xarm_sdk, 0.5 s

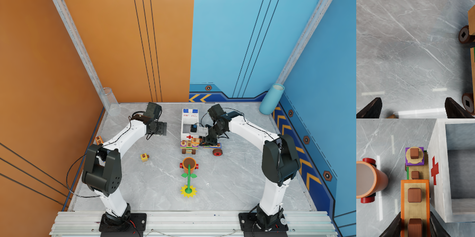R 348 -58 114, 6 50 -86, 100 -8 2, 31. L 413 184 136, 51 -4 -86, -7 -100 1, 84. Camera -135 58 871, 65 1 -76, 0 -100 -1
right.set_servo_cartesian([348.0, -58.0, 114.5, 178.7, -30.5, 85.8])
right.set_gripper_position(279)
left.set_servo_cartesian([413.0, 183.9, 135.8, 179.5, -30.6, -3.6])
left.set_gripper_position(763)

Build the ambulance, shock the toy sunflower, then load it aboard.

right.set_servo_cartesian([347.7, -61.2, 112.5, 178.2, -30.4, 86.2])
right.set_gripper_position(0)
left.set_servo_cartesian([413.0, 183.7, 135.6, 179.5, -30.6, -3.7])
left.set_gripper_position(762)
